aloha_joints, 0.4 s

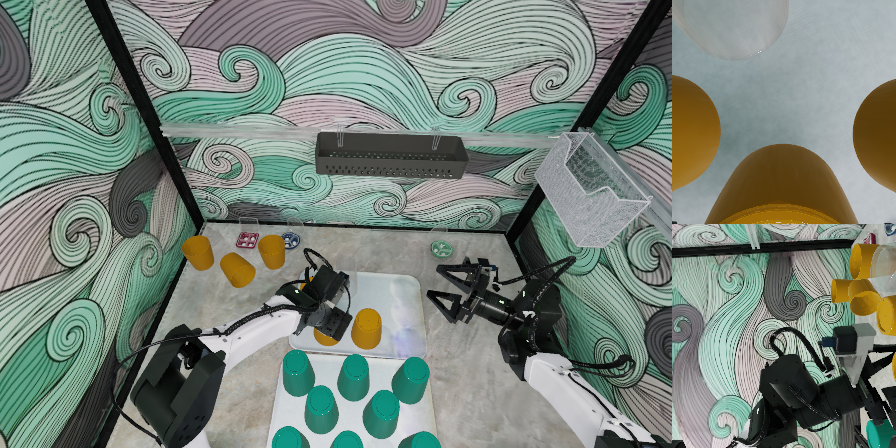R joints -3 78 40 36 -65 90, 345 -167 271, 46 89 -1, -2 0 -100, 92. L joints -35 102 71 -32 -3 -4, 352 68 79, 39 -22 -89, -51 -86 -1, 86. Camera -46 39 852, 69 3 -72, 5 -100 1
[-0.604, 1.787, 1.232, -0.559, -0.045, -0.062, 0.93, -0.045, 1.364, 0.707, 0.633, -1.141, 1.577, 0.99]

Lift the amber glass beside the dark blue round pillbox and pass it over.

[-0.495, 1.765, 1.484, -0.816, -0.045, -0.044, 0.94, -0.045, 1.364, 0.707, 0.633, -1.141, 1.577, 1.00]
